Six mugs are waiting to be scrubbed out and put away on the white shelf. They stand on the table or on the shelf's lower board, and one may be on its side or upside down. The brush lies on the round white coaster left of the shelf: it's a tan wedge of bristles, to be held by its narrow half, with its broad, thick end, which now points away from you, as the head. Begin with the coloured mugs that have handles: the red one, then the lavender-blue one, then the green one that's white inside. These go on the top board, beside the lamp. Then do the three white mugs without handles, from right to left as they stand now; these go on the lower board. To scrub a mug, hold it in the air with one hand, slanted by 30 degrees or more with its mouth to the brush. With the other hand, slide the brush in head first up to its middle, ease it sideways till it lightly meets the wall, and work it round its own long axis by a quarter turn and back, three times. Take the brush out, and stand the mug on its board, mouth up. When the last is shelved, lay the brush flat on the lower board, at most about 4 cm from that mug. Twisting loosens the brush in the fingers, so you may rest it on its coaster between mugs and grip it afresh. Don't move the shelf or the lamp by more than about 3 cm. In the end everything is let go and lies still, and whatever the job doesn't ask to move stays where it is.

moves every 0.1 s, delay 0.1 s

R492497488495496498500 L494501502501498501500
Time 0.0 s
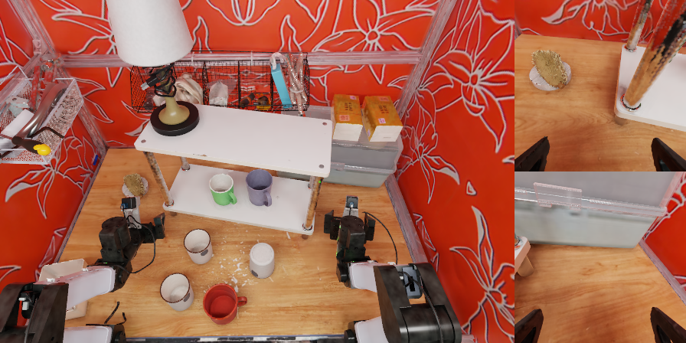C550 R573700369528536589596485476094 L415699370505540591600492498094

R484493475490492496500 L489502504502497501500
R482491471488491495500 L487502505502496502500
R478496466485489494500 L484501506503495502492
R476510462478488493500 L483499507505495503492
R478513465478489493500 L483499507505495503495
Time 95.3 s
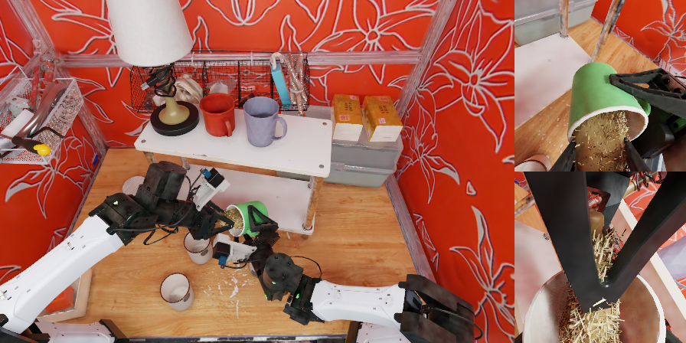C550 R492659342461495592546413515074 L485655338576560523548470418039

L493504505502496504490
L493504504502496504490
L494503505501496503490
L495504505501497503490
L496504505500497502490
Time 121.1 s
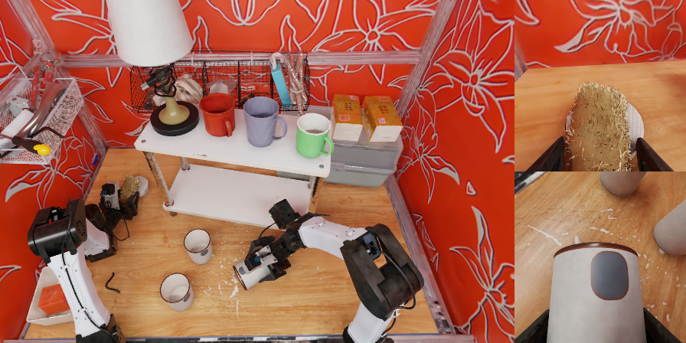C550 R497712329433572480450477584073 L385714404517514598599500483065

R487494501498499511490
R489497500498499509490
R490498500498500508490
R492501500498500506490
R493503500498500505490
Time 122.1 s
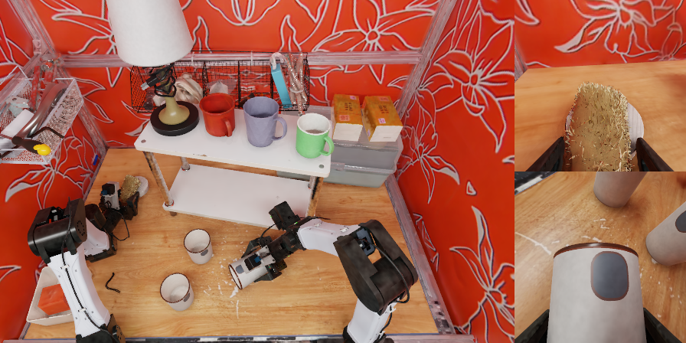C550 R494713330427565479452473583073 L385714404517514598599500483065

R498502499
R498502499
R499502499
hold
hold
R500502499
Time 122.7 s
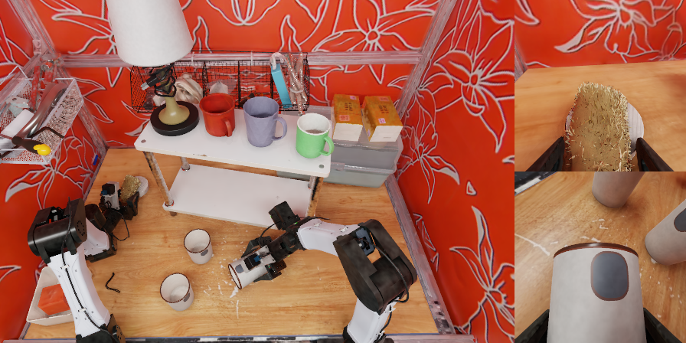C550 R494713330427565479452474584073 L385714404517514598599500483065

R500502498
R500502498
R501501499
R501501498
R501501499
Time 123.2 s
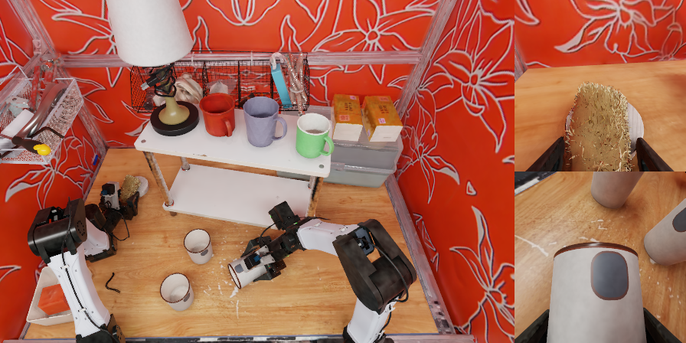C550 R493713330427565479453473584073 L385714404517514598599500483065

R501501498500500500522
R501501498500500500522
R500500499500500500515
R496491503501499503500
R495489504502499503500
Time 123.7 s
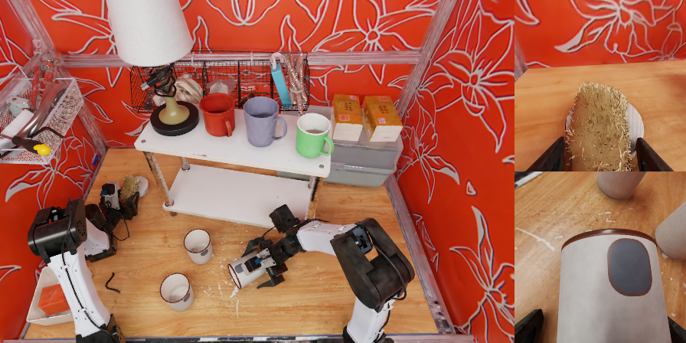C550 R495716329429567479452477585094 L385714404517514598599500483065

R495489504502499503500
R495490504503501496500
R497491503504503489500
R499494502506504482500
R502495502506506478500
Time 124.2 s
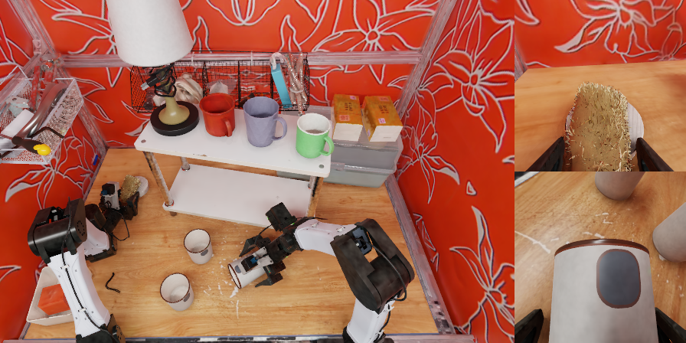C550 R493714329435574481450478584094 L385714404517514598599500483065

R505498503506507476500
R508501504506508474500
R510501504506507474500
R510501504507507473500
R511502504507507473500
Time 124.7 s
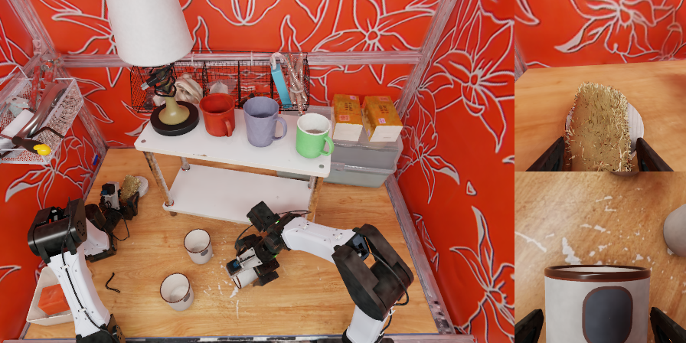C550 R492713330455589489449484584094 L385714404517514598599500483065

R512505503506506472500
R514509502505506471500
R515509502505506470500
R515507502506505470500
R515505502507504471500
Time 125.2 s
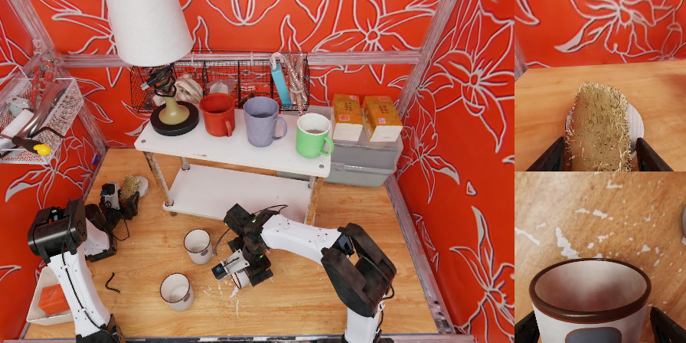C550 R491713330484599498448494585094 L385714404517514598599500483065

R515504502505504478500
R516504501503503485500
R515503501502503490500
R511503502501502494500
R507502502501502496500
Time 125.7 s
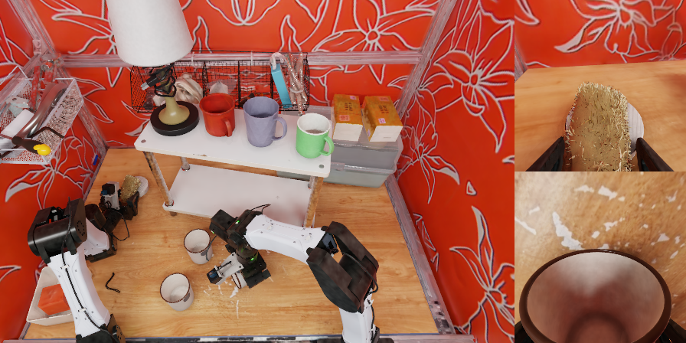C550 R494714330500600502449499586094 L385714404517514598599500483065

R505502502501501496500
R504502501500501497500
R503502501
hold
hold
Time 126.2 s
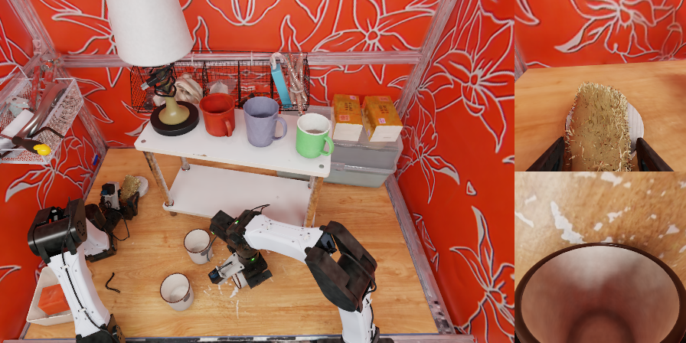C550 R495714330503600502450500587094 L385714404517514598599500483065

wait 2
R499500500500500500493 L500500500500499500493
R499500500500500500493 L500500500500499500493
R499500500500500500486 L499500500500499500486
R500500500500500500486 L498501499500499500486
R500500500500500500486 L498501499500499500486
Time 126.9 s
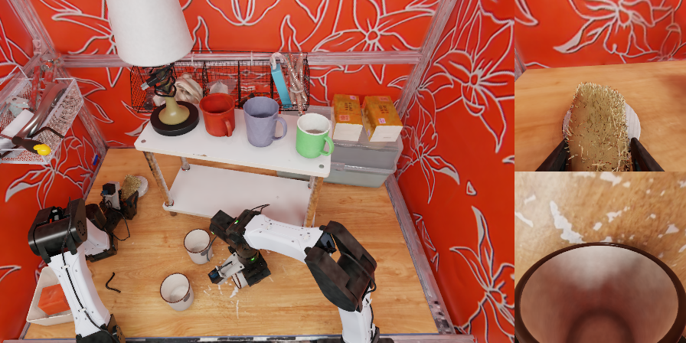C550 R495714330503600502450500587076 L386714404517514598599500483048

R500500500500500500486 L498501499500499500486
R500501500500500500486 L498501499500499500486
R500501500500500500493 L499501499500500500486
R500501500500500500493 L500502499500500500493
R500500500500500500493 L500501499500500500493
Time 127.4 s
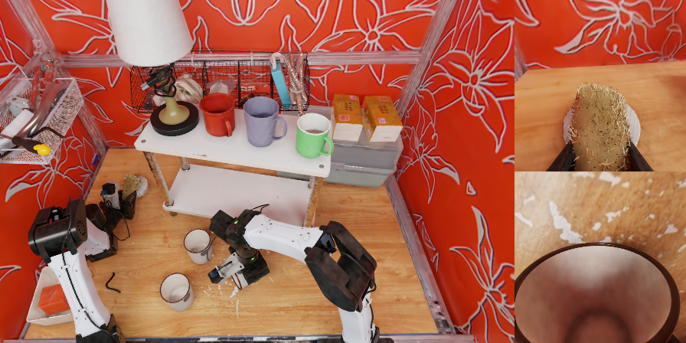C550 R495714331503600502450500587074 L386714404516513598599500483042

R501486500501500503490 L500485494499500500493
R501472501502500506490 L500469488
R502468502504501511490 L503456483497502501490
R501465504506502517490 L503445482497504502490
R501467506508502520490 L502444483497505504490
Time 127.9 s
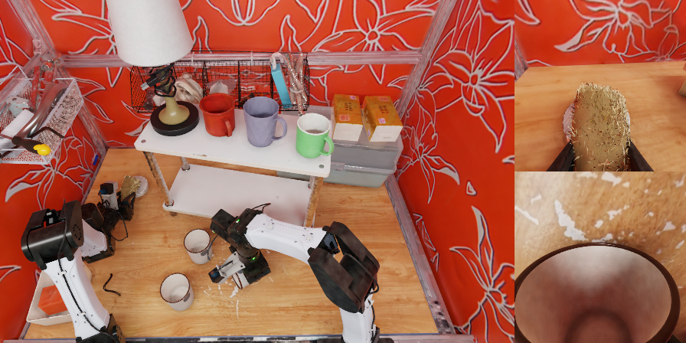C550 R496710331499600504452496587074 L386706400516517597599499484042

R499472507510502520490 L508454478494507503490
R494476508512501521490 L515465473490508502490
R491476509513501521490 L518473470488509502490
R490473512514502521490 L521474468489510502490
R488470514516502522490 L522475465489510502490
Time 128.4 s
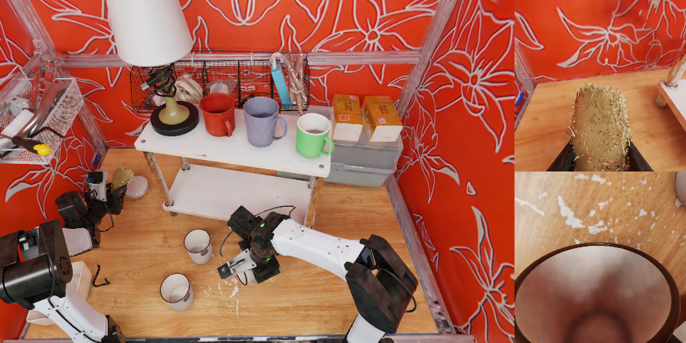C550 R499705331482597514457479588074 L390687391520526594598503478042

R487470515517503522490 L523478464489510501490
R487469515517503521490 L526479463489510500490
R486467517518504521490 L528479462489510500490
R486466519519505521490 L528479463490510500490
R487465519520506521490 L531476464491510500490
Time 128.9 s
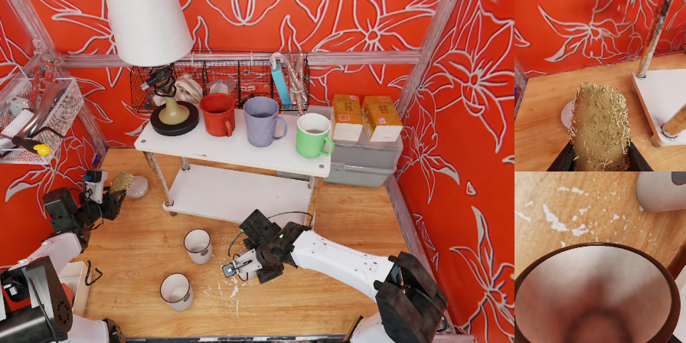C550 R499701332469591526464463586074 L396681379525537589596501472042

R487463520521506521490 L533473465492511500490
R486461520522506521490 L535470467494511500490
R485459521523506521490 L537469467495512500490
R484457520523506522490 L538470467494512500490
R483456519523506522490 L538471468494512500490
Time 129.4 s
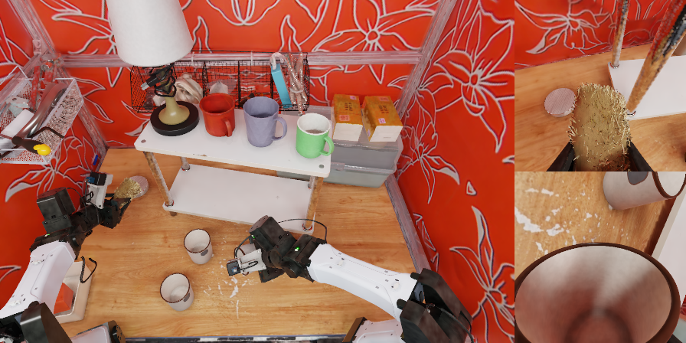C550 R499697335460582542475446580073 L406674368533546582593499464042

R484454519524506522490 L539471468494511500490
R484451519525507523490 L539472467494511500490
R485450519524507523490 L537473468494510501490
R486447519525507524490 L536473468495510501490
R486445520525507525490 L536473468495510501490
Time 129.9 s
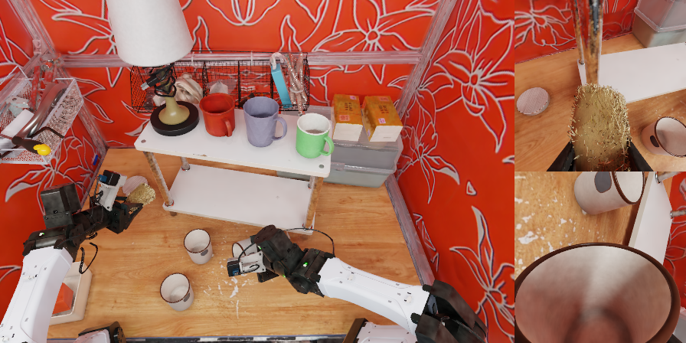C550 R498692337454567558487430570073 L422665357544554572587496451042

R487443519525508525490 L535474469495510500490
R487441518525508525490 L535473469495509500490
R488438517526508526490 L535473469494509500490
R490437516525508527490 L534473469494509499490
R492435515525509528490 L533472469495509499490
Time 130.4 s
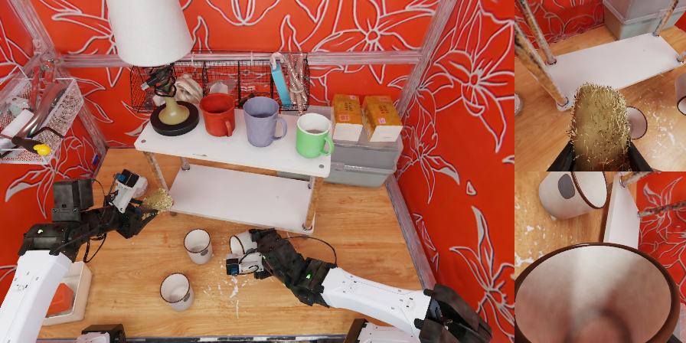C550 R496687340451550571500418557073 L437658348552560560579493439042

R493433514525509528490 L532474469494508499490
R494432513525509529490 L532476469494508499490
R496431512525509529490 L532476470493508498490
R497431511525509529490 L531477471493508498490
R498434510524509528490 L528477473493507498490
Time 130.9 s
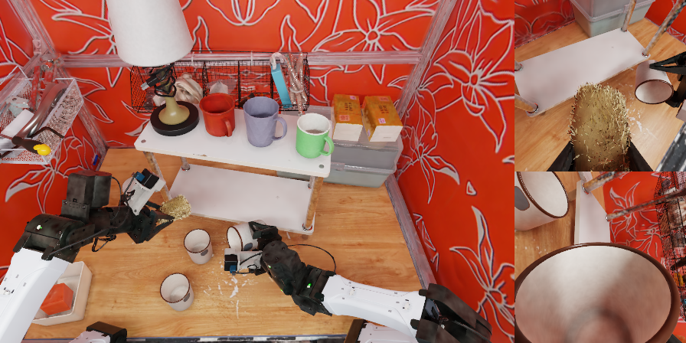C550 R495680342450531581515411543073 L450651339559565548570489429042

R499441508520507524490 L519481479495504498490
R502444506519507523490 L514483481496503498490
R503445504518506522490 L512484483497503498490
R503448502517505521490 L514482483498504498490
R503451501515505520490 L512482485499503498490
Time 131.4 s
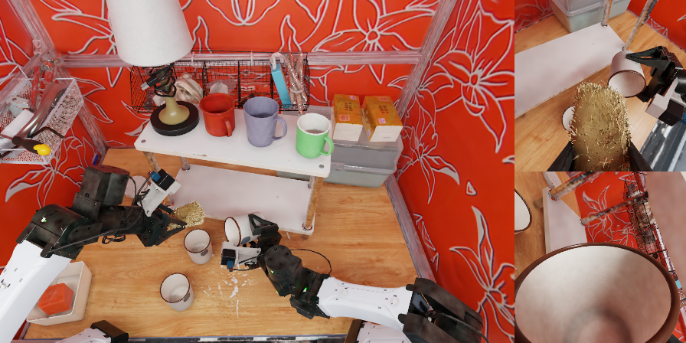C550 R494674345453516587527409531073 L458648334562568540565485426042

R504452501514504519490 L510483486499503497490
R504454500514504518490 L507484487499502497490
R505456500513503517490 L506485488499502497490
R505458499513503517490 L506485489500502497490
R505459499512503516490 L506484489500502497490
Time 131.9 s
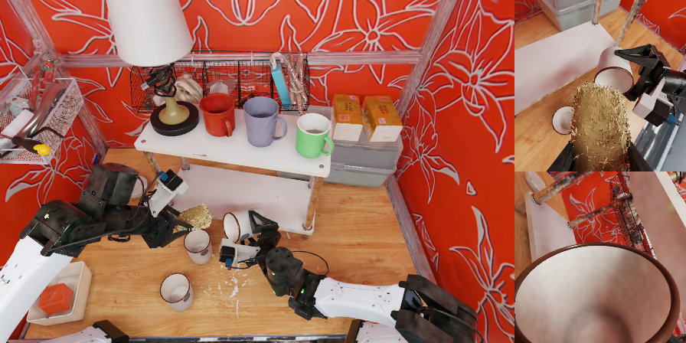C550 R494670345454508589533409525073 L462647331563569536563482424042

R505460498512503516490 L506484489500502497490
R505461498511502515490 L504485491501502497490
R505462498510502515490 L501487492501501497490
R505464498510501514490 L500488493501501497490
R505465498509501514490 L500487493502501497490
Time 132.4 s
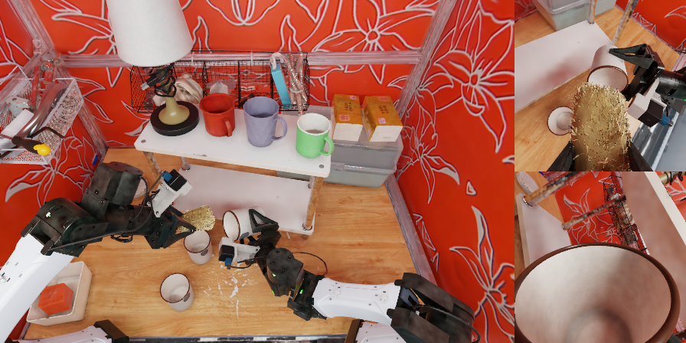C550 R494669346455505589535409523073 L463646330563570535562482424042

R505465497509501514490 L500487493502501497490
R505467497508501513490 L500487493502501497490
R504469497508501512490 L500488494502501497490
R504472498507500511490 L500491495
R503477498505500509490 L500494496
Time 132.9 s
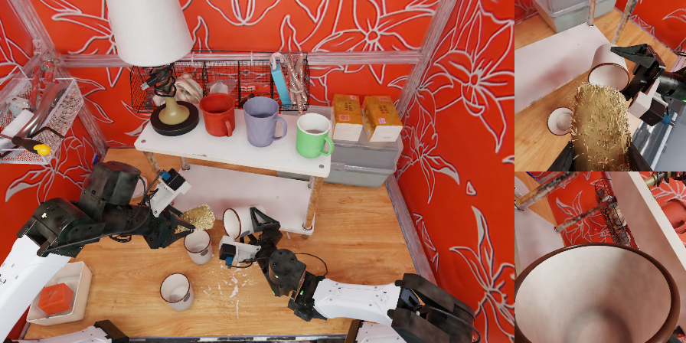C550 R494664345456497590542411517073 L463643329564568536562482424042

R502484499504500507490 L500497497
R501490500502500504490 L501499498
R500497500
hold
R499502500
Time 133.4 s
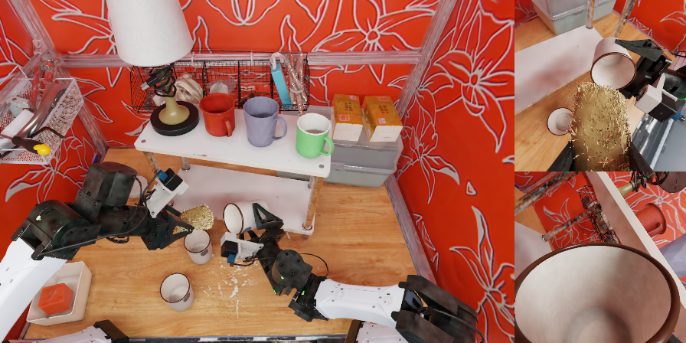C550 R495660345457492590546413515073 L463643328565568535561482423042

R499502500
R499502500
R499502500
R499502500
R499502500
R499502500
R499502500
R499502500 L513504502499501500490
L527508504499502500490
L535512510
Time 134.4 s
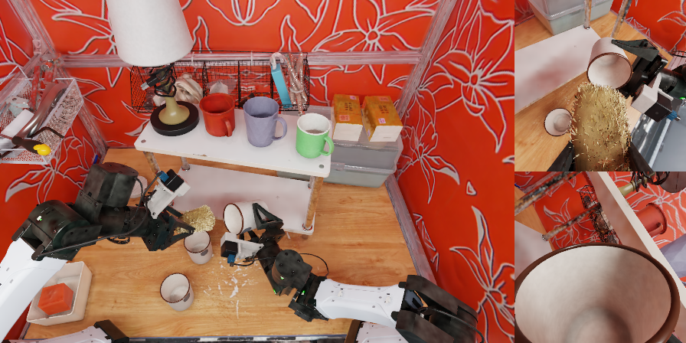C550 R495660345457493590546412515073 L468643326567568531557480421042

L534516520500499500490
L528517525501496500490
L524519526501496500490
L522518524502496500490
L521517524502496500490
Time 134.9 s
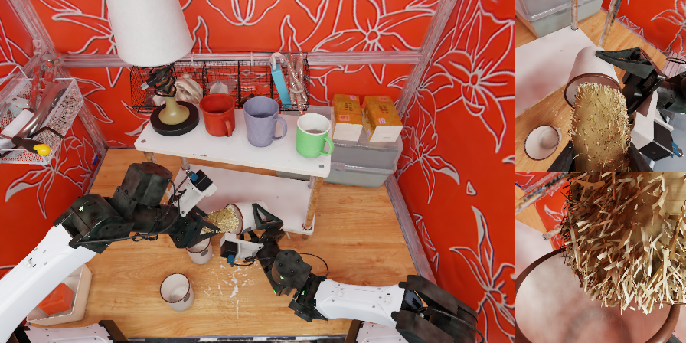C550 R495660345457493590546412515073 L478648331567568530557478420042

L519516522502497501490
L517515521502497501490
L510516517502497501490
L503517513502497501490
L499516510501497501490
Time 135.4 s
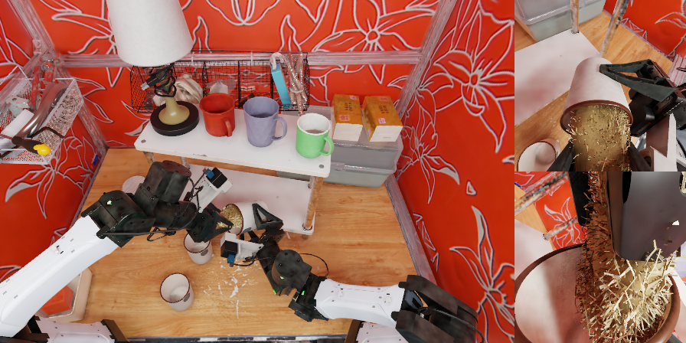C550 R495660345457493590546412515073 L484653335567568530557479421042

L497514509501497501490
L496510509502498500490
L496508508485486492490
L496505506469475483490
L498502505454465475490
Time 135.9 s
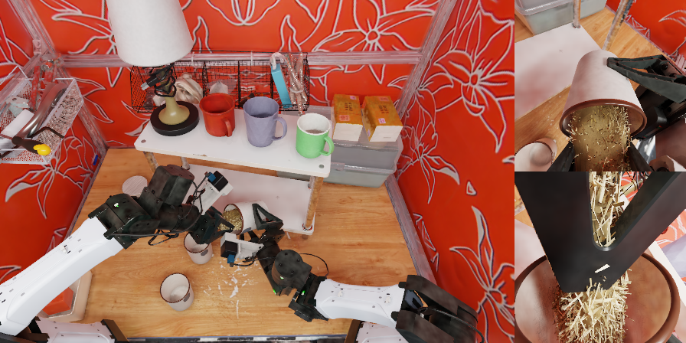C550 R495661345457493590546412515073 L483655336568567529562467429042

L499503503445460472490
L499504502439457470490
R500498500 L498504503437455470490
R500498500 L497503504436454469490
R500497501 L497504504435454469490
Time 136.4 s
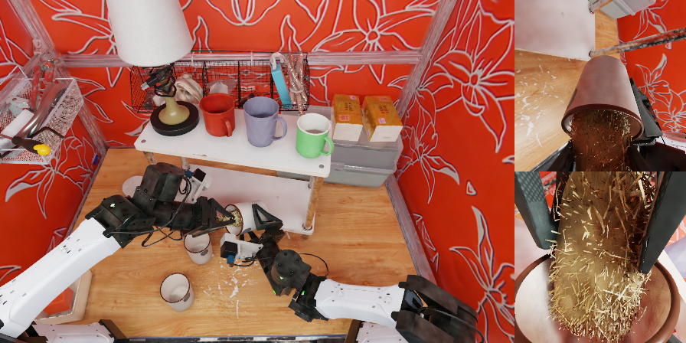C550 R495661345456494590545412516073 L484654336580556521557418502042

R500497501 L497505505446462475490
R501497501 L497505508458470481490
R501496501 L498506507489492498490
R501496501 L497508506517511512490
R501496500 L496509505539526523490
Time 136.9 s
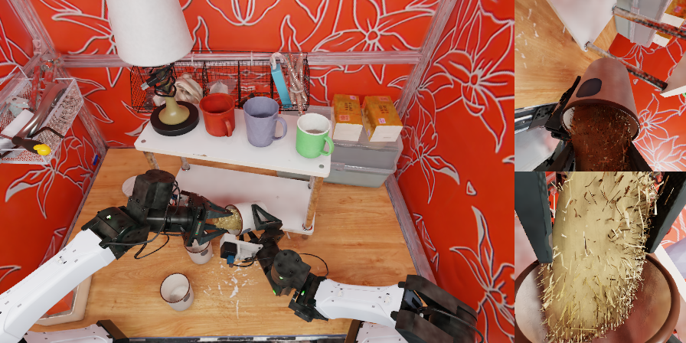C550 R494661345456494590545412516073 L484654336584549523535418545042

R500497500 L496510505552534530490
L494511504559538533490
L493513504562540536490
L492514505564541537490
L492514506565542538490
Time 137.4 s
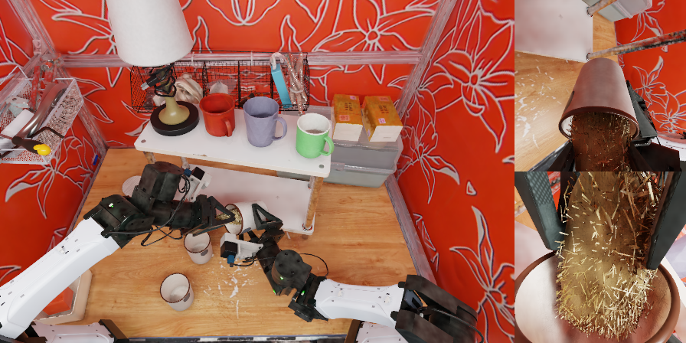C550 R495660345456493590546413515073 L484653336576560524565431467042

L492513508553534532490
L493510509541525525490
L494508509509503508490
L495506508482485494490
L497505506460471483490
